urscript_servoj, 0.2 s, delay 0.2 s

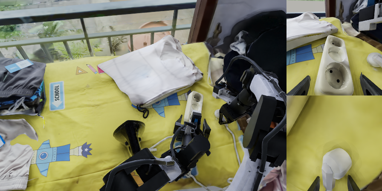R joints -27 122 88 -65 -9 -50, 336 -371 19, -4 22 -97, 37 -90 -22, 42. L joints -64 141 77 43 -39 -16, 351 -245 24, 89 -38 -26, -38 -92 4, 82. Camera 3 -1 854, 50 -7 -86, -15 -99 0
servoj([-0.4780, 2.1377, 1.5445, -1.1280, -0.1657, -0.8719]) # right
rq_move(138) # right
servoj([-1.1174, 2.4633, 1.3506, 0.7456, -0.6787, -0.2726]) # left
rq_move(26) # left

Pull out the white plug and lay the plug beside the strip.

servoj([-0.4739, 2.0935, 1.5868, -1.2024, -0.1778, -0.8670]) # right
rq_move(136) # right
servoj([-1.1364, 2.3592, 1.3049, 0.6811, -0.7296, -0.2874]) # left
rq_move(24) # left
